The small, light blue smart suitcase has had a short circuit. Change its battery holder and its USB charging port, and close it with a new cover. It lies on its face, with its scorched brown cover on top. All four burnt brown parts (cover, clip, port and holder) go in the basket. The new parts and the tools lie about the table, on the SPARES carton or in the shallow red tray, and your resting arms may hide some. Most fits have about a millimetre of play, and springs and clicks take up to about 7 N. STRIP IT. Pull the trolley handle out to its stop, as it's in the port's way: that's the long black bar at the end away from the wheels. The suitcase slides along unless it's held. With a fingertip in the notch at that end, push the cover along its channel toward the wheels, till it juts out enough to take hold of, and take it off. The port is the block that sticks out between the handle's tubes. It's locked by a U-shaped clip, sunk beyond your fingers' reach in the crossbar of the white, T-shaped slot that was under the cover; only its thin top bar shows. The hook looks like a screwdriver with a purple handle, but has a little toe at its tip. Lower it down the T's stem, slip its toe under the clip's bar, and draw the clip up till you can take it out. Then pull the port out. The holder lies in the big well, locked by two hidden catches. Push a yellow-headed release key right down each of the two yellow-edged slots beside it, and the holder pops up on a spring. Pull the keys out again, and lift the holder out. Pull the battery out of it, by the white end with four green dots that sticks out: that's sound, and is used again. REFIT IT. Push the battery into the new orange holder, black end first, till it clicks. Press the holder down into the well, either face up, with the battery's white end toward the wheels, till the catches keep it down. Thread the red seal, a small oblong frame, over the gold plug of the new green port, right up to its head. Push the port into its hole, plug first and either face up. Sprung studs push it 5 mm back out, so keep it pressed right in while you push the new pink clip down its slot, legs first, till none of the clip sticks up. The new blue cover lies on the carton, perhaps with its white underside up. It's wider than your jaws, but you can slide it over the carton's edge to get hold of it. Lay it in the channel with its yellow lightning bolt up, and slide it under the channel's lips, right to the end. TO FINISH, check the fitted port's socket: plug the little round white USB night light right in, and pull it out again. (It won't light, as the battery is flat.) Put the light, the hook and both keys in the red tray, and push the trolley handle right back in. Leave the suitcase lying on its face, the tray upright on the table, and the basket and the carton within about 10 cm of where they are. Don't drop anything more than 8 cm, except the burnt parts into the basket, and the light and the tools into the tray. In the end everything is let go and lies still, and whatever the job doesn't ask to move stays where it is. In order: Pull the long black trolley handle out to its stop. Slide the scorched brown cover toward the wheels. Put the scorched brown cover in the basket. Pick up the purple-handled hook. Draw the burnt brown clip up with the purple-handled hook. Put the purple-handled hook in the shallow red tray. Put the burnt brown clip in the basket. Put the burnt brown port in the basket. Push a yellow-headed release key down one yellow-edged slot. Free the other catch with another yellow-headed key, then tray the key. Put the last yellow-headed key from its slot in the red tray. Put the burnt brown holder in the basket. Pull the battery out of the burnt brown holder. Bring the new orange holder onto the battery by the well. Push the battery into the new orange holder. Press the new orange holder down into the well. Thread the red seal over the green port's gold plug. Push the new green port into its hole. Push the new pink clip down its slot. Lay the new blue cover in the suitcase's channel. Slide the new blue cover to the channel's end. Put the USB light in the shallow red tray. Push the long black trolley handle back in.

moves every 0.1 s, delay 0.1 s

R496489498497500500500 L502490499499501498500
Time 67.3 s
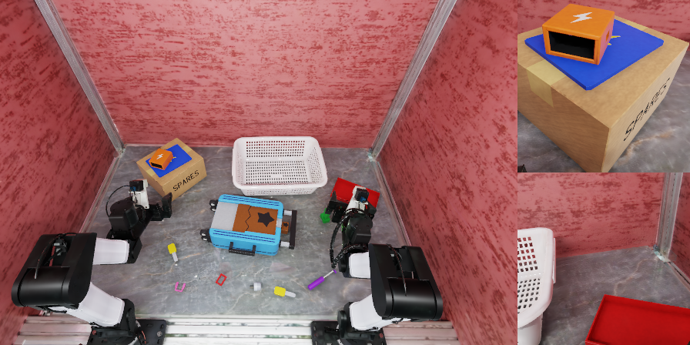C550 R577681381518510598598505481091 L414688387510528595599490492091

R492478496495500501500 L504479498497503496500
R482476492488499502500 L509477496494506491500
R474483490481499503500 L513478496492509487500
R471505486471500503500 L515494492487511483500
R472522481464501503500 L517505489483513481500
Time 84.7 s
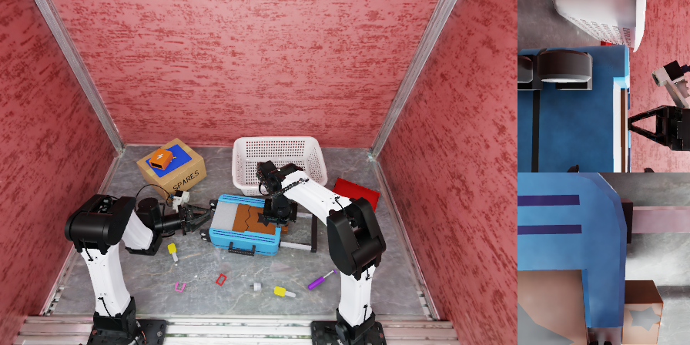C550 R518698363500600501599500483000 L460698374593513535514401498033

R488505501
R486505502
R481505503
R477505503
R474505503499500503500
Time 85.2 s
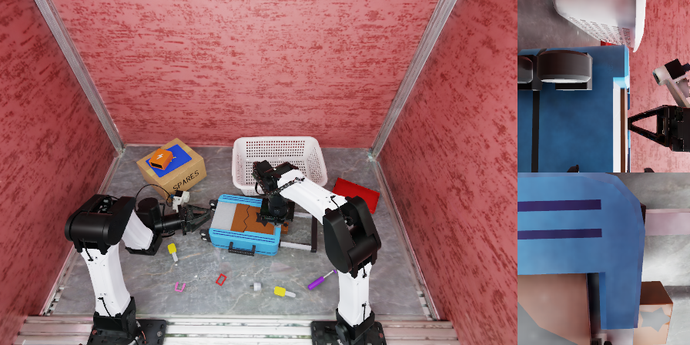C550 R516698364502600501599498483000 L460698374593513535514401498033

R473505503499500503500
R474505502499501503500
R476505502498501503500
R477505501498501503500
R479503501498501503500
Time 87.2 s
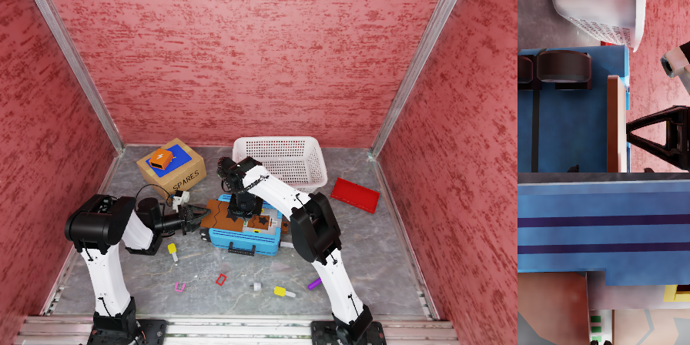C550 R492698368500600502599500483000 L460698374593513535514401498033

R498503496
R498503497
R498503497
R498503497
R499502498
hold
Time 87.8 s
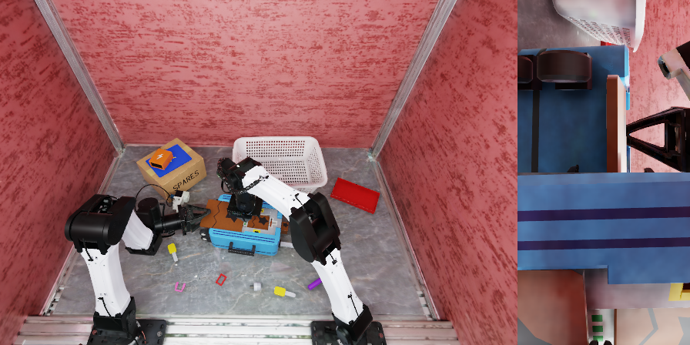C550 R492699367500600500598500483000 L460698374593513535514401498033

hold
L500500500500500500468
R500500500 L500500500500500500468
L500500500500500500487
R500500501 L499504498500500501495
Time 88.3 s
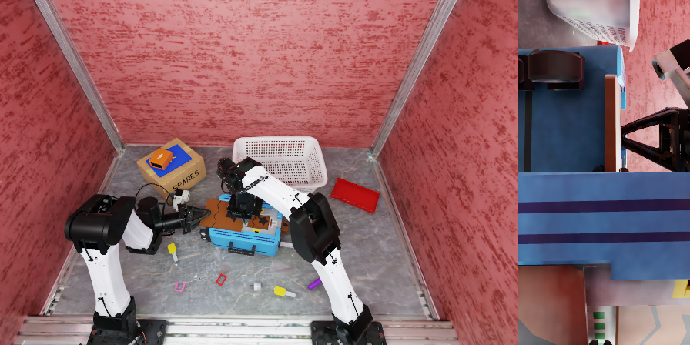C550 R491699367499600500598501483000 L460697374593511535513401498007

R503490501 L499505498500500501495
R506481500 L499505498500500501495
R506481500 L499504498
R509476499 L497496499
R512471497501500500500 L494489499
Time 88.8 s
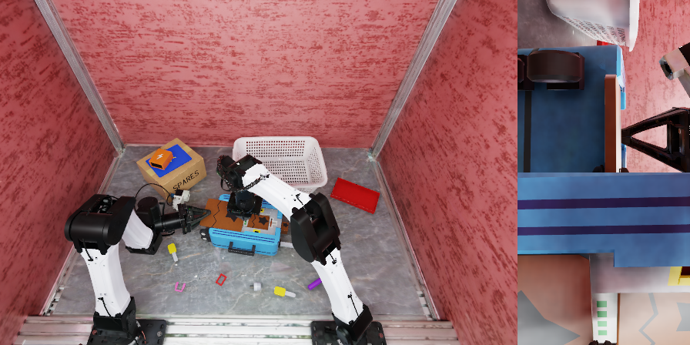C550 R491696367499600500598501483000 L460697374593511535513401498007

R511474497 L493486499
R510479498 L493486500
R508480500 L493490500
R507481501503499502500 L494489500
R506481502503499502500 L494487500
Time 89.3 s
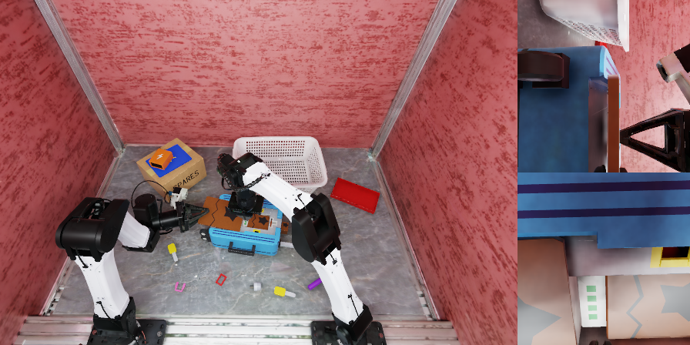C550 R493693366500600498598499483000 L459693374593513535514401499005

R505483502503499502500 L495487500
R503490501 L496488500
R501497500 L498488500
L498489500
R499502501 L498489501
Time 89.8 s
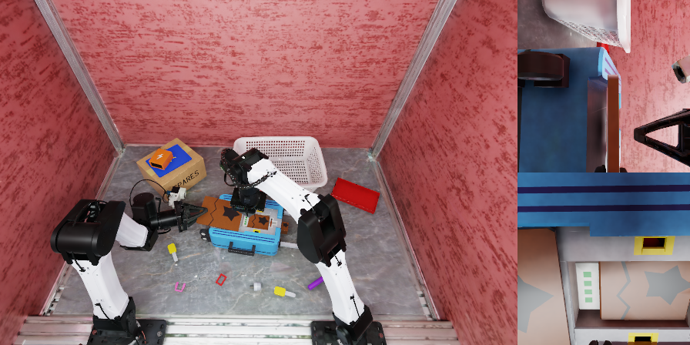C550 R494689366498600501599502483000 L458693374593514535515401499005

R499502501 L498489501
R499502501 L499489500
R500503500 L500489500
R500503500 L501491501
R500503500 L501494501
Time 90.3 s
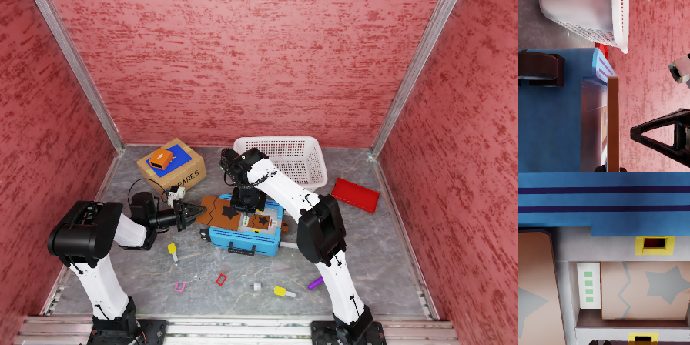C550 R494688366498600501599502483000 L457691373593513535514401500005

R500503500 L500497502
R500503501 L500498501
R500503501 L500498501
R501503501 L500498501
R500503500
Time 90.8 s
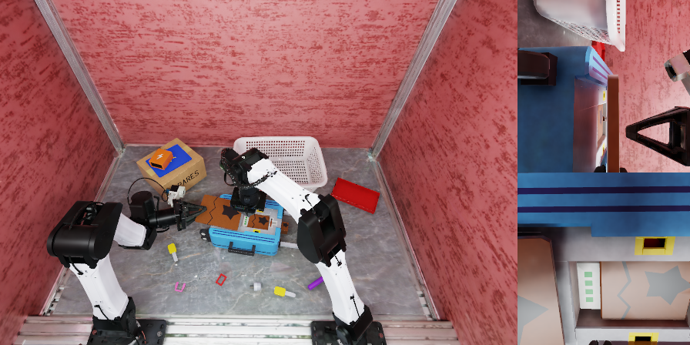C550 R494688366498600501599502483000 L458690374593513534514401499005

R500503500
R500503500
R500503500
R500503500
R500503500
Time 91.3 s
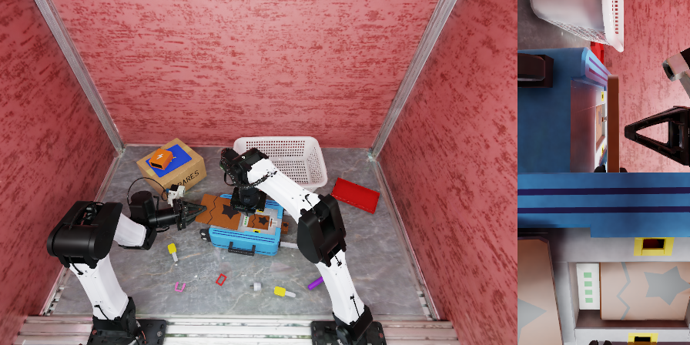C550 R494688367498600501599502483000 L458690374593512535514401498005

R500503500
R500503500
R500502500
R500502500
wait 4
R504499497500496499539
R507499493499491499539
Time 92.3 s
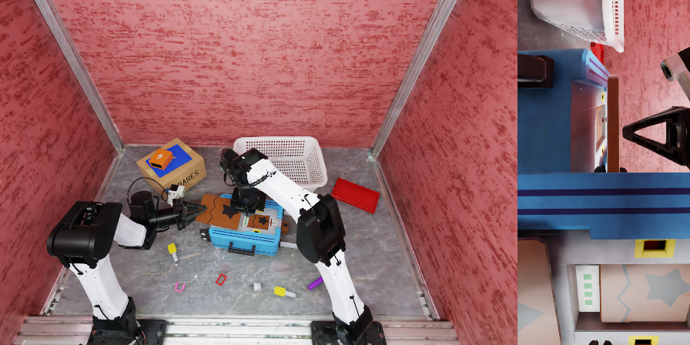C550 R494689366499600501599501484014 L457690374593512535514401498005

R511498489499486498525
R512492488500482499500
R513485487502478500500
R515478486503475502500
R516477485503473502500
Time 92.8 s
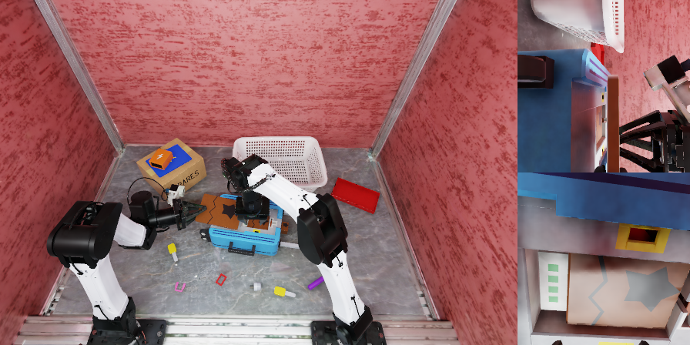C550 R500693361505600495600495503039 L457690374593512535514401498005

R517479484502472501500
R516482484502471500500
R517484483501470500500
R518484483501470500500
R517484483501469500500
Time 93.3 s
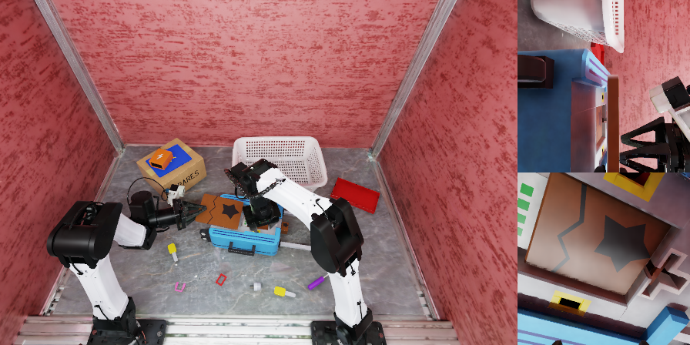C550 R507691354509599495594493535039 L457690374593512535514401498005

R516485483501469500500 L500493500504500500497
R516487482501469500500 L500485500509500500497
R515488482501469500500 L500475500515499499497
R515489482501469501500 L500468499519499499497
R515489483501469501500 L500462499523499499497
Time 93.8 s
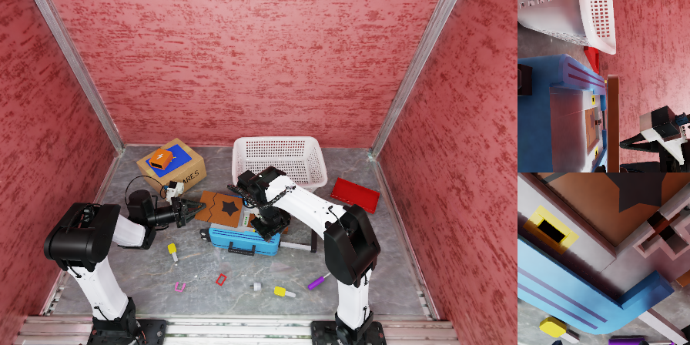C550 R515690347514599496576492565039 L457684374593508536513402487005

R515491482501469500500 L500457500525498499497
R514492483501470500500 L505456506525498500497
R513493484500471500500 L510457512525497502497
R509493489501477501500 L510467514519496502497
R508493490501480501500 L516473523517495504497
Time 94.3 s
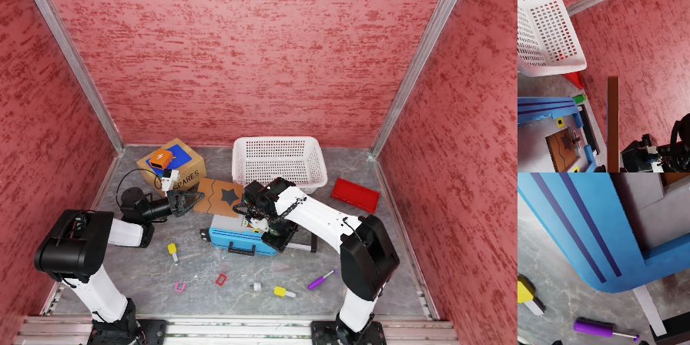C550 R522690340518598499551492586039 L460668375593497538514410459005

R507494490501481501500 L520482530513494506497
R508494488500480501500 L525485537511494508497
R506493490500484502500 L518492531507494507497
R506494490501484502500 L518502533505493507497
R506495490501483502500 L520510536503493507497
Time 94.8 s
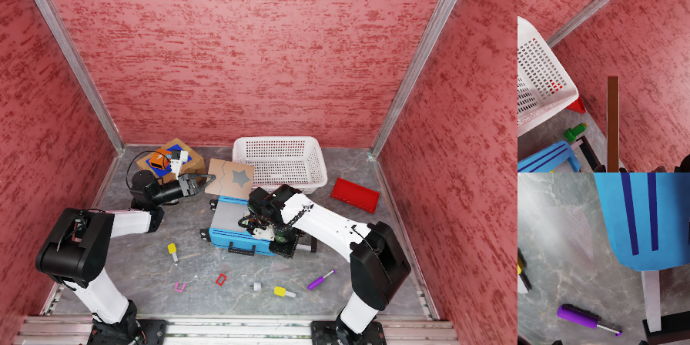C550 R525691337519598501534493594039 L468658384592495540521420444005

R508497488500482501500 L526511542505493508497
R505495491500485501500 L521513534503494506497
R505496491500485501500 L520514534503494506497
R506497490500483501500 L521514537504494507497
R509498487500482501500 L527512543506494507497
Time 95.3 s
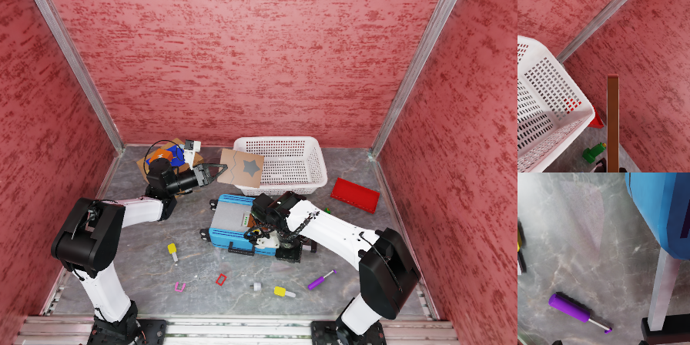C550 R529692334521598503517494598039 L477658396590498544528427438005

R506496490500485501500 L522512534504495506497
R505496491501485502500 L522514533504494507497
R506497490500483501500 L522515535504494507497
R509499487500482501500 L527514542506494508497
R506497490500485501500 L522516533504495507497
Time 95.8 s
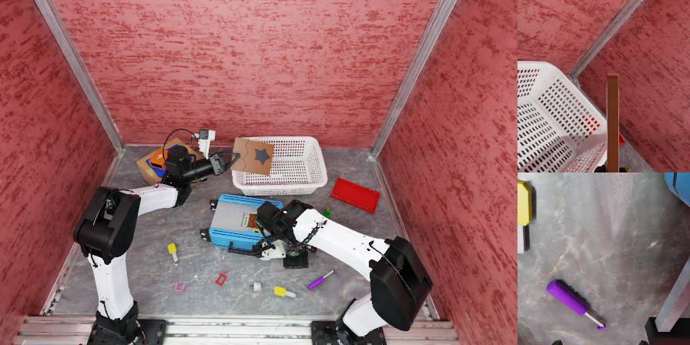C550 R533693330522597505499495600039 L487657408588499547535435432005

R506498490500484501500 L522519532501495510497
R507500489500482501500 L523521534498495513497
R509501487499481500500 L525520537497495514497
R510500487499479500500 L523528533494495516497
R509500488499479500500 L518538526491496518497
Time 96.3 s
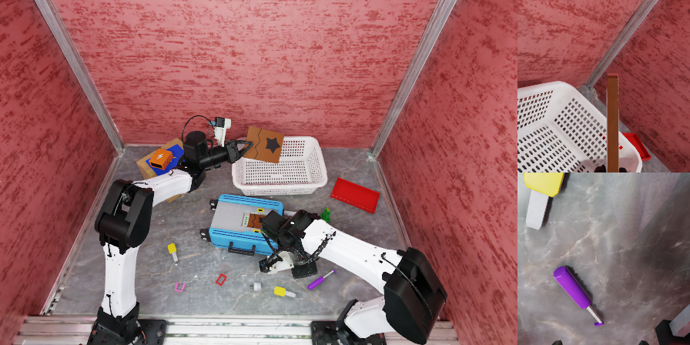C550 R536695326522597508479496598039 L497656420586506551544443431005

R509500488499480500500 L514544522489496518497
R505499491500485501500 L508541515490497514497
R504499492500486501500 L504541509491498512497
R505500492499487501500 L502538505492499510497
R506500491499487500500 L502534504494499509497
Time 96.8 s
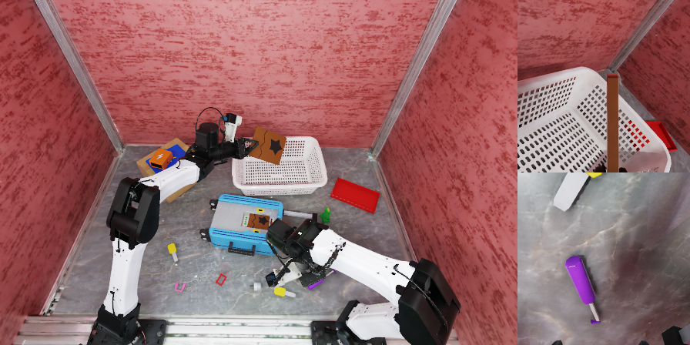C550 R540697323522597511462498593039 L499664424583522552555446436005

R505499492499488500500 L503530504495499508497
R503498493500489501500 L504525503496500506497
R504499493499489501500 L504521504497500505497
R505499492499489501500 L504518504498500503497
R505500492499490501500 L504516504
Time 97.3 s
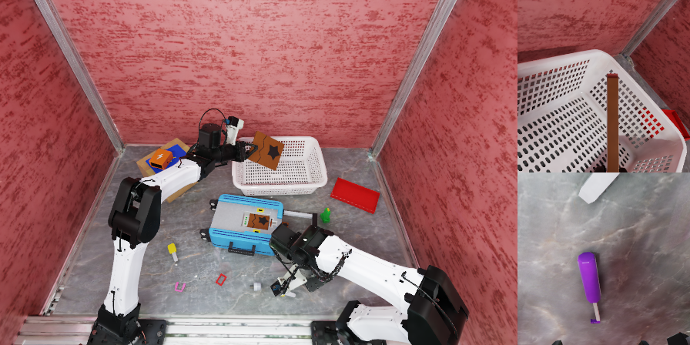C550 R542697321522597513452499588039 L499668424580529552559447439005

R503499493500492501500 L504515504499500502526
R500498495500494501500 L505515504498500502526
R499497497500496501500 L504514503498500501518
R499497497 L502512501
R499497497 L500510500
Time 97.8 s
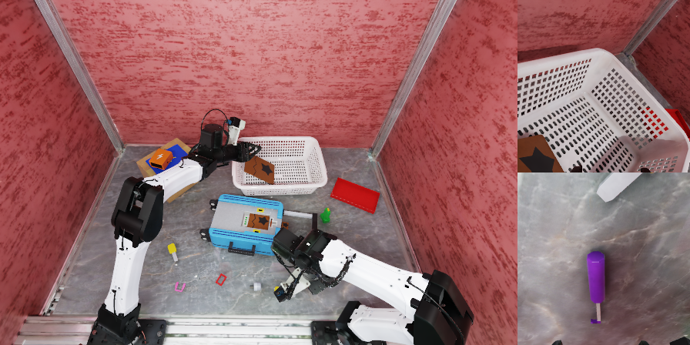C550 R543698320522597514447499585039 L500670425581530551559447438029

R499497497 L499506500
R500498497 L499504500
R500498498 L499503500
R501499497 L499503500
R501500497 L499503500
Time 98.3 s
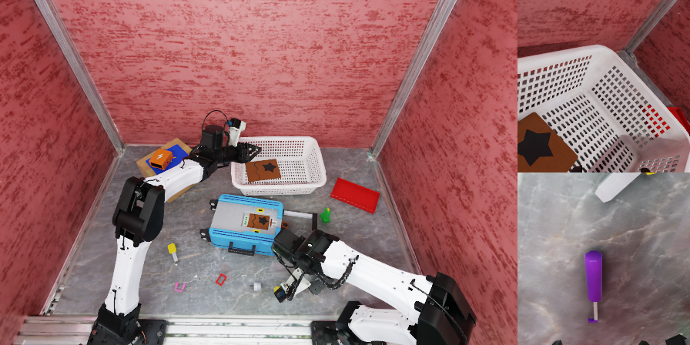C550 R542697320520597516446498584039 L500671425580530551559447439029

R501500497 L499503499
R501500498 L499503499
L499503499
L499502499
L499502499
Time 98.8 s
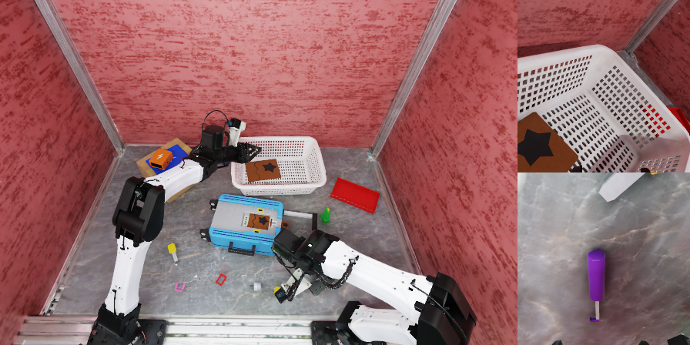C550 R543697319521597515445499584039 L500671425580530551559447439029

L499502499
hold
hold
hold
hold
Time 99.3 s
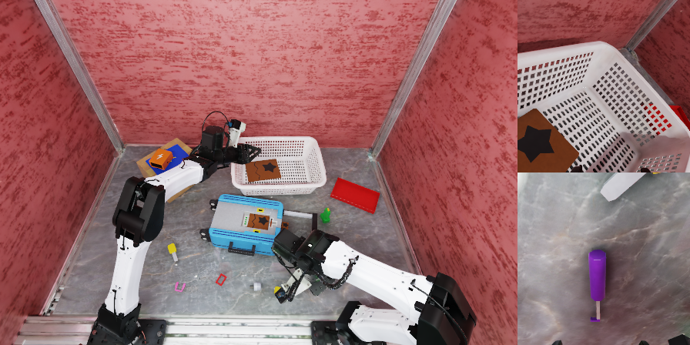C550 R543697319521597515445499584039 L500672425580531551559447439029

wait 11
R502513500500501500500
R505526500500502500500
R506536500
R503536503501502501500
R499530507502502503500
R496520508503502504500
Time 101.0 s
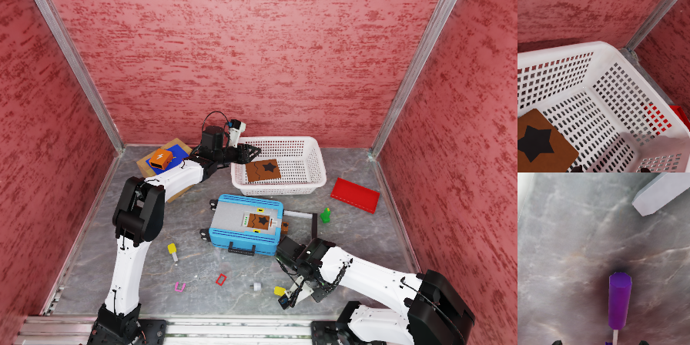C550 R546708317524596512447503585039 L500672425580531551559447439029

R496517508503501504500
R496515507503500503500
R498516506
R499515505
R499512506
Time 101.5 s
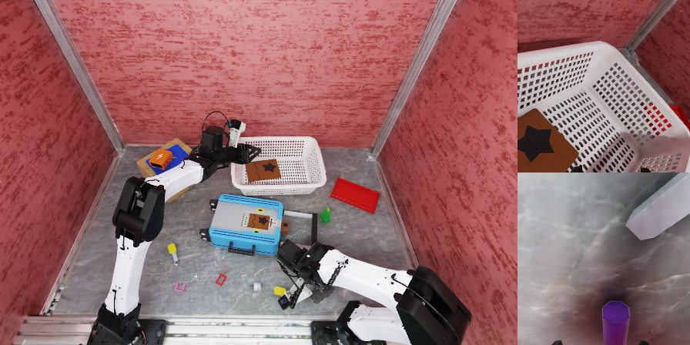C550 R546713318522597513448500585039 L500672425580531551559447439029

R500511505
R500511505
R501512505
R500510504
R499506504
